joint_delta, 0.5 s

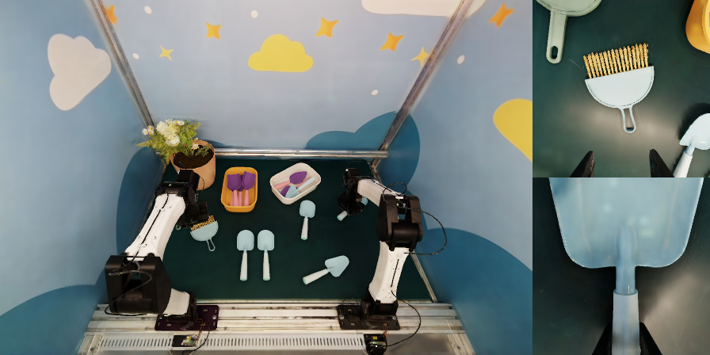R joints 0 120 86 -48 8 49, 420 -340 16, 11 -15 -98, -77 -64 1, 21. L joints 0 83 72 -67 0 -20, 287 302 147, 19 0 -98, 30 -95 5, 43. Camera -116 70 872, 65 -3 -76, 0 -100 3

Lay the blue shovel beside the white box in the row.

R500471562413500500487 L500500500500500500501
